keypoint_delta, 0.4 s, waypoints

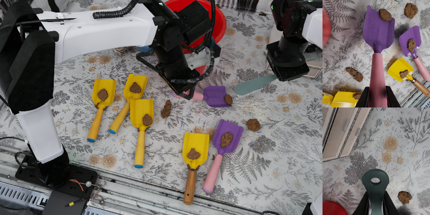R 310 615 471, 18 97 17, 24 12 -96, 21. L 55 603 407, 30 95 -5, 49 -20 -85, 24. Camera 729, -1 86 51, 100 1 0

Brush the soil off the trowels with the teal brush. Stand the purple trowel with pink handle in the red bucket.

R450478480521495491509492531 L500500500488505520512495480
